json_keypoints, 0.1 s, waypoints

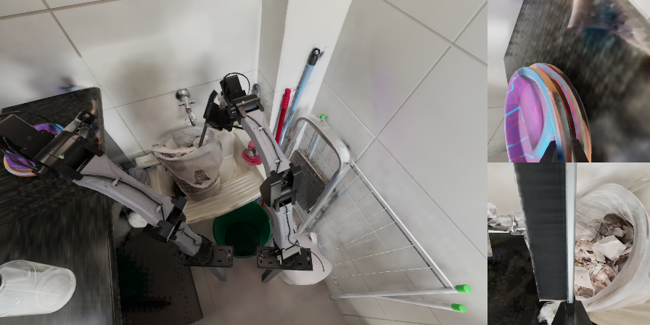R 405 151 318, 28 69 -67, 6 -71 -70, 6. L 172 482 468, 56 59 -58, -9 -65 -76, 12. Camera -150 3 939, 53 1 -85, 3 -100 0
{"right": {"points": [371.9, 68.6, 398.6, 404.5, 160.4, 327.2, 406.1, 141.7, 308.8]}, "left": {"points": [104.5, 410.8, 536.8, 170.4, 471.9, 455.7, 173.2, 492.4, 479.7]}}

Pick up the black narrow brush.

{"right": {"points": [369.6, 67.0, 401.9, 403.1, 156.2, 328.2, 404.3, 141.9, 314.2]}, "left": {"points": [103.7, 409.4, 536.7, 170.6, 475.4, 461.5, 172.2, 488.2, 476.7]}}
